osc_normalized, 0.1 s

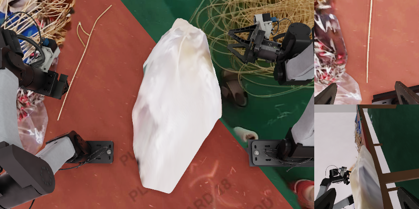R 345 -159 47, 37 92 -16, -8 -14 -99, 92. L 196 377 116, 9 -3 -100, -28 -96 0, 91. Camera 5 7 876, 17 8 -98, 0 -100 -8

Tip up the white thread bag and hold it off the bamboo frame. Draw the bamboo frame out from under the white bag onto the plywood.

done
